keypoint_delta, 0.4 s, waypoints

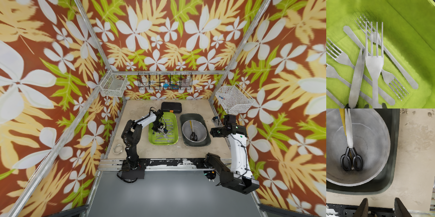R 396 689 308, -4 93 35, 100 0 9, 35. L -35 826 379, 22 96 -19, -66 0 -75, 17. Camera 893, 0 78 63, 100 0 0

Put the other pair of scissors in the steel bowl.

R500500500504500500495500500 L502531501497503513483503494
